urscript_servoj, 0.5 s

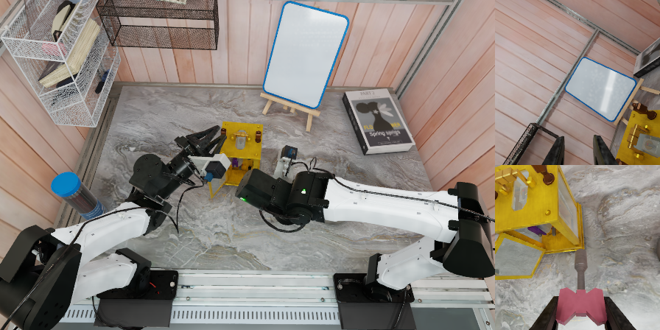R joints 71 84 67 -50 37 76, 203 -27 184, 66 10 -75, -13 -96 -25, 35. L joints -27 64 19 56 18 57, 289 99 285, 69 -69 20, -22 -46 -86, 25. Camera -151 41 839, 54 -2 -84, 1 -100 2
servoj([1.2332, 1.4723, 1.1681, -0.8651, 0.6403, 1.3281]) # right
rq_move(158) # right
servoj([-0.4686, 1.1103, 0.3382, 0.9856, 0.3122, 0.9995]) # left
rq_move(186) # left

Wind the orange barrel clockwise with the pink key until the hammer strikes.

servoj([1.3559, 1.7585, 1.1515, -0.7653, 1.0305, 1.3919]) # right
rq_move(255) # right
servoj([-0.4711, 1.1077, 0.3501, 0.9728, 0.3070, 0.9984]) # left
rq_move(182) # left
